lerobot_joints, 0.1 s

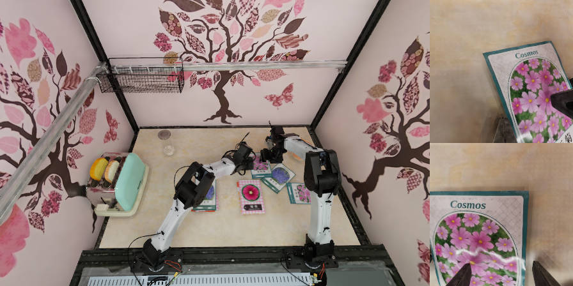R joints 7 126 96 -47 -10 7, 463 -215 21, 19 21 -96, 4 -98 -20, 63. L joints -42 139 104 -12 1 -34, 454 -115 14, 49 -47 -73, -26 -88 39, 0. Camera -129 73 881, 65 -1 -76, -2 -100 -1
{"right_j1.pos": 7.4, "right_j2.pos": 126.0, "right_j3.pos": 95.8, "right_j4.pos": -46.8, "right_j5.pos": -10.4, "right_j6.pos": 7.2, "right_grip.pos": 67, "left_j1.pos": -42.4, "left_j2.pos": 139.2, "left_j3.pos": 104.4, "left_j4.pos": -11.7, "left_j5.pos": 1.4, "left_j6.pos": -34.5, "left_grip.pos": 0}

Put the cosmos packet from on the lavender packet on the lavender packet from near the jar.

{"right_j1.pos": 9.7, "right_j2.pos": 126.7, "right_j3.pos": 95.7, "right_j4.pos": -45.7, "right_j5.pos": -10.4, "right_j6.pos": 8.4, "right_grip.pos": 68, "left_j1.pos": -42.3, "left_j2.pos": 139.8, "left_j3.pos": 104.1, "left_j4.pos": -11.6, "left_j5.pos": 1.3, "left_j6.pos": -35.0, "left_grip.pos": 0}
